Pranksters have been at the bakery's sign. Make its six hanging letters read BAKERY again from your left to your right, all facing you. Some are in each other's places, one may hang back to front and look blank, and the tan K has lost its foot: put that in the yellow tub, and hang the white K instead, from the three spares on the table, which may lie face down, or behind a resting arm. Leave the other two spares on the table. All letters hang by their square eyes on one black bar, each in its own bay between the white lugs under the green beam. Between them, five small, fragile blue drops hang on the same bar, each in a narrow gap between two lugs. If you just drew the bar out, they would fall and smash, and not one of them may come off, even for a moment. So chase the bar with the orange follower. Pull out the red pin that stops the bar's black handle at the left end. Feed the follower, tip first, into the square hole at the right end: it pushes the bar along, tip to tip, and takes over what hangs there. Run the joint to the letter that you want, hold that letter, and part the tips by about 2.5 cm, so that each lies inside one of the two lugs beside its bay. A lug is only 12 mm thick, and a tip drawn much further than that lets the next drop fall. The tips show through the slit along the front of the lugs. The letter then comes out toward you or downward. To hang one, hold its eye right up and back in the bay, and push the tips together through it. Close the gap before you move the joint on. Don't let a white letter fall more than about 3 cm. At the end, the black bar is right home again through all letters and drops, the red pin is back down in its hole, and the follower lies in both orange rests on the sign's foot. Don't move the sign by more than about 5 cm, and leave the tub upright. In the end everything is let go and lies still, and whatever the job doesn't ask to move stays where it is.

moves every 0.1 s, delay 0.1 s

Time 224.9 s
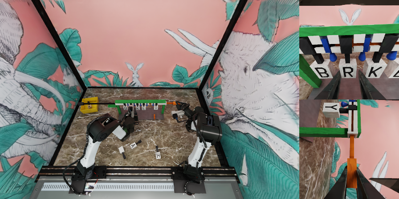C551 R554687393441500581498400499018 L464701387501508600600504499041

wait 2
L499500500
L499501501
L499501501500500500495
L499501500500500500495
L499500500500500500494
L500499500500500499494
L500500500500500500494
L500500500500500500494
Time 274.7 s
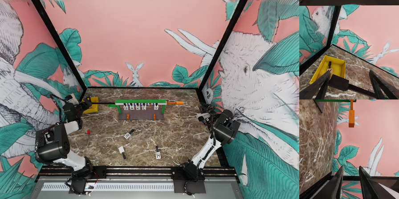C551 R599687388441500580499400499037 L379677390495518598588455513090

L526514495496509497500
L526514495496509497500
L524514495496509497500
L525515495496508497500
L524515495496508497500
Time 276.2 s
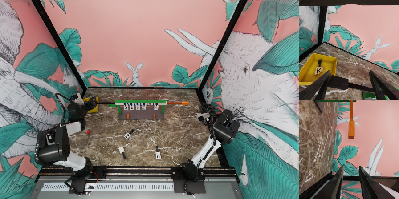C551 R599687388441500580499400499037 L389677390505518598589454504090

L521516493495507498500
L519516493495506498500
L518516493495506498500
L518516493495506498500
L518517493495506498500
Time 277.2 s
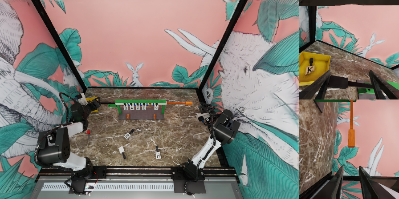C551 R599687388441500580499400499037 L397677390513518598589454497090

L515516493495505499500
L515516493495505499500
L517516493495505499500
L517517493495505499500
L516517493495505499500
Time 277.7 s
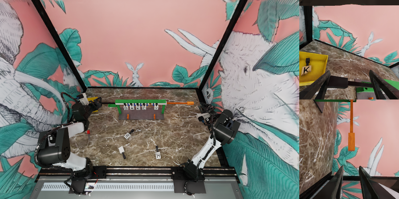C551 R599687388441500580499400499037 L400677390516517597588454494090

L515517492495504499500
L515517492495504499500
L515516492495504499500
L514516493495504499500
L514516493495504499500
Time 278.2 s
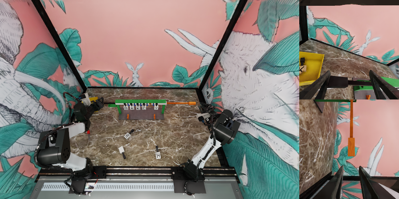C551 R599687388441500580499400499037 L404677390519517597588454491090

L513516493495503499500
L513516493495503499500
L513517493495503499500
L512517493495503499500
L512516493495503499500
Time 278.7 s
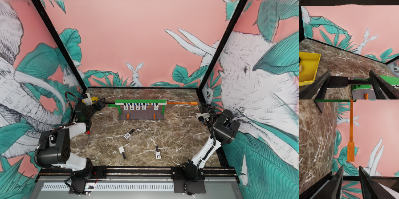C551 R599687388441500580499400499037 L407677390521517596588454489090

L514516493495503499500
L513516493495503499500
L513516493495503499500
L513516493495503499500
L512516493495502499500
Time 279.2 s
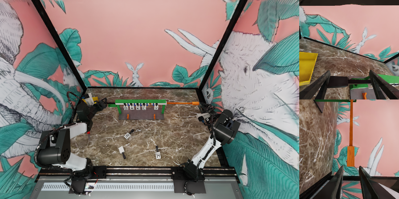C551 R599687388441500580499400499037 L410677390523517596588454487090

L512516493495502500500
L512517493495502500500
L509516493495502500500
L506516493495501499500
L505516493495501499500
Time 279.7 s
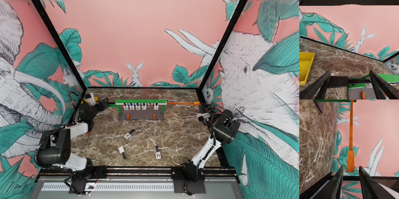C551 R599687388441500580499400499037 L412677390524517595588454486090

L505516493495501499500
L505516493495501500500
L505516493495501500500
L504515494495501499500
L503515495495501499500
L503515495495501499500
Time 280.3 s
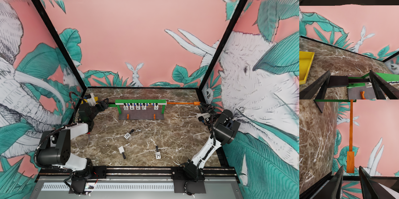C551 R599687388441500580499400499037 L413677389524518595588454486090

L503515495495501500500
L503515495495501500500
L503515495495501500500
L503515495495501499500
L503515495495501499500
L503514496495501499500
L503512497496501500500
L503512497496501500500
L503512497496501500500
L503512497496501500500
L503512497496501500500
L503512497496501499500
L502510497496501499500
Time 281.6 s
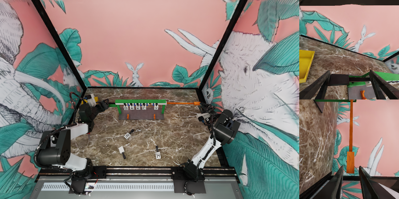C551 R599687388441500580499400499037 L413679388524519595588453487090

L502508498497501499500
L502506499
L501506499
R500500506 L493503496
R500501512 L486500493498500500500
R497501516 L484499478
R496500518 L484495466
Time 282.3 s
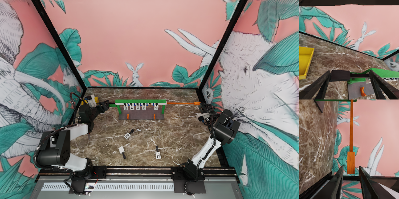C551 R599687388441500580499400499037 L413680386526522594587452487090

R494499515 L488493472
R494499513 L497497477498500503466
R497499511 L505505479494502505466
R498499510 L515516479488505508481
R499499509 L524523481484508510500
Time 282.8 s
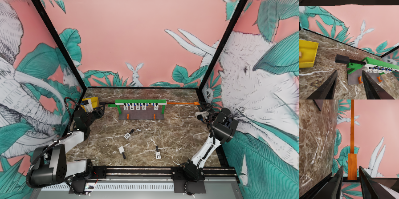C551 R597688391440500580499400499037 L413679375528525593587452487057

R499498507 L517521490486506509500
R500498507 L515520491486506511500
R499498506 L515514492487506513500
R499498506 L510506496491504511500
R499498506 L513507493490506513500
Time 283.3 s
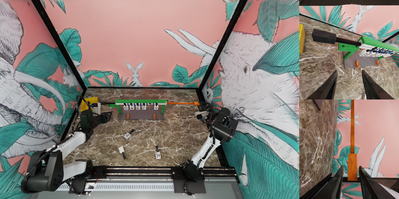C551 R597688392441500580499400499037 L425688368538546580588457483057

R499498506 L513511490489507514500
R499498506 L518513486487509517500
R499499505 L521516483486512518500
R500500503 L518519481486512520500
L515521480485512520500
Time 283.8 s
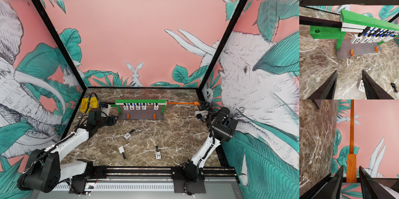C551 R597687393441500581499400499037 L437692362543563564590466473057

L513520478486512521500
L512518478487513521500
L511516477488513522500
L509516477488514522500
L507514477489514522500
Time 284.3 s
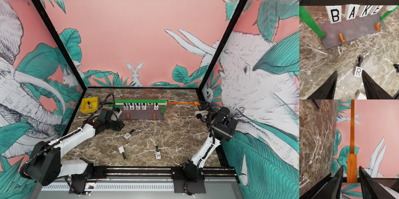C551 R597687393441500581499400499037 L448698352540582542588479457057

L505514477490514522500
L504512476491514523500
L502511477491514522500
L496507486494509517500
L493509491494507516500
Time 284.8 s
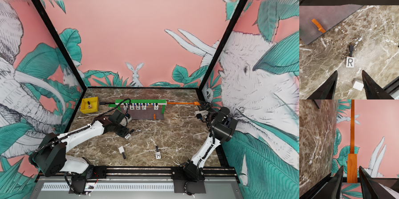C551 R597687393441500581499400499037 L457702341528594522578491438057

L492511493494506515500
L493511495495505514500
L493511497496503512500
L491510501497501510500
L491509504497500509500
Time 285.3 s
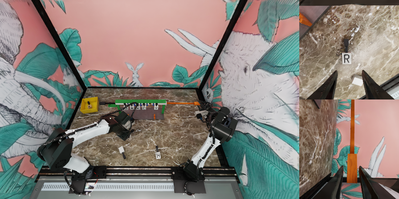C551 R597687393441500581499400499037 L458707338519597513575495434057

L491509505497500508500
L492507505498500507500
L492507505498500507500
L492507505498500507500
L492505505498499506500
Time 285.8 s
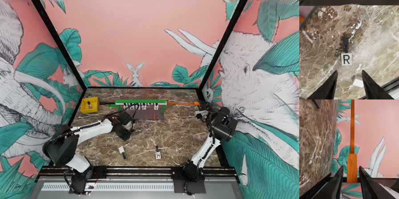C551 R597687393441500581499400499037 L458710338515598510574495433057

L492503505499499506500
L492501505500499505500
L492500505500499505500
L492501505500499505500
L492501505500499505500
L492501505500499505500
L492501505500499505500
L492501505500499505500
L493500504500499504500
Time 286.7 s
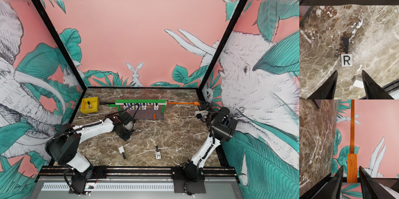C551 R597687393441500581499400499037 L457711338513599509575496433057

L494500502500500503500
L496500501
L497500501
L497500501
L498500501
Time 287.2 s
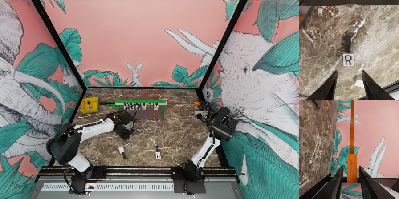C551 R597687393441500581499400499037 L457710338511599509574498433057

L498500501
L498500501
L498500501
L498500501
L498500501
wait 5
L500506501498500502500
L500513501496500503500
R500500500500500500495 L500518501495500504500
R500500500500500500495 L499518500495501504500
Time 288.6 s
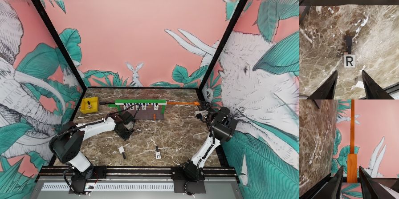C551 R597687393441500581499400499036 L456714339507600505574498433057

R500500500500500500494 L500513501497501503500
R500500500500500500494 L501510501498501502500
R500500500500500500494 L502508501498500501500
R500500500500500500494 L501509501498500501500
R500500500500500500494 L501508501498500501500
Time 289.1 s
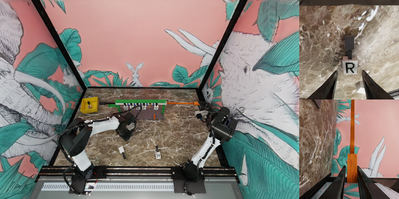C551 R597687393441500581499400499026 L456718339504600501574498433057

R500500500500500500494 L501507500498500501500
R500500500500500500494 L501507500
R500500500500500500494 L501505499
R500500500500500500494 L501503499
R500501500500500500495 L500502499
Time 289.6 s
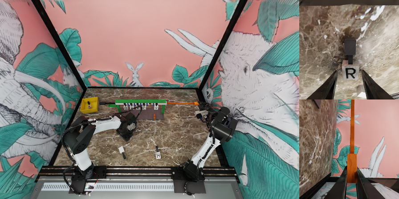C551 R597687393441500581499400499018 L456721340502600500574498433057

R500501500500500500495 L500502498
R500501500500500500507 L500502498
L500502498
L500502498
L500502498
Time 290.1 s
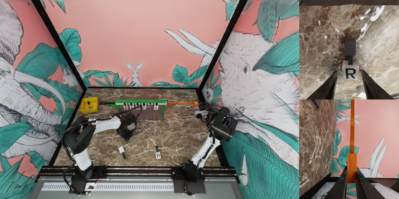C551 R597687393441500581499400499018 L456721340502600500574498433057

L500502498
L500502498
L499502498
L499501498
L499501498
L499501498
L499501498
L499501498
L499501498
L499501498
L499501498
L499501498
L499501498
L499501498
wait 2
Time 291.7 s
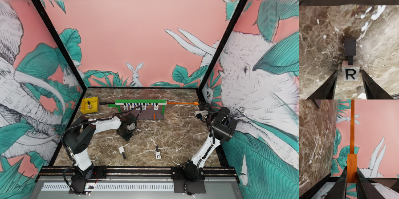C551 R597687393441500581499400498018 L456721340502600500574498433057

hold
L500500500
hold
L500501501500500500460
L500500500500500500460
L500500501500500500463
L499501501500500500472
L499501501500500500472
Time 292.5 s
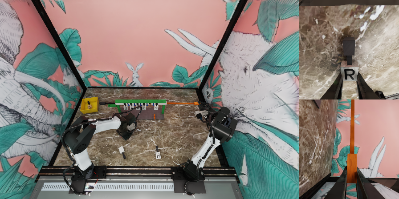C551 R597687393441500581499400498018 L456721339503600499574497433029

L499500501500500500472
L499500501
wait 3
L499491501
L499482501
L502468503502500500490
L506455506505500499490
L515457516513501498490
L520466521518502498490
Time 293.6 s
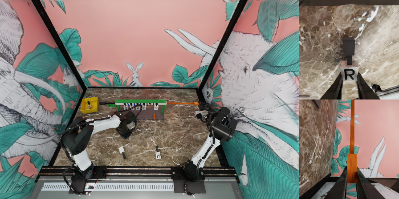C551 R597687393441500581499400498018 L457715340502600500574498433029

L525479524522502498490
L529485529526501497490
R497498500 L533484535530499494490
R494495499500499500500 L535484537532498492490
R492495500 L535484536532497491490
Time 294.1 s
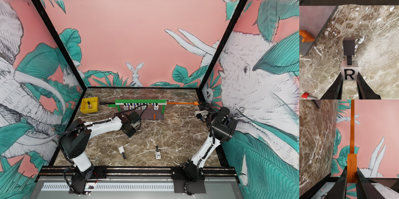C551 R597687393441500581499400498018 L465711346504597523570514430029

R491496500 L537482537533497490490
R491496500 L538480537533496488490
R491496500 L538481536533495487490
R491496500 L538481533532493486490
R491496500 L538480532532492485490
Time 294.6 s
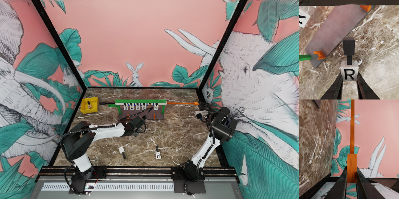C551 R597687393441500581499400498018 L476709354511584554571531437029

R491496499 L538477529532491483490
R491496499 L537474528532491481490
R491496499 L535473525531490479490
R491496499 L534471523531489477490
R491496499 L532471520530488475490
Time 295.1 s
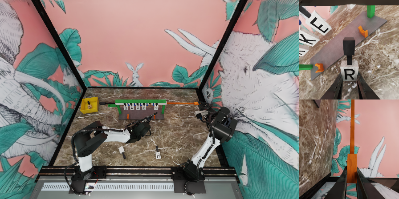C551 R597687393441500581499400498018 L488710360517559579579540453029

R491496499 L531470516529488474490
R491496499 L528471513527487472490
R491496499 L525470511526487471490
R491496499 L522469516524486471490
R491496499 L521466521522486471490
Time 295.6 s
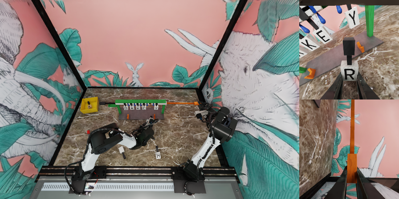C551 R597687393441500581499400498018 L496712362517534593590534472029

R491496499 L517463530519487474490
R491496499 L511465531515489478490
R491496499 L507470529511491482490
R491496499 L502475523508493487490
R491496499 L503480519507494489490
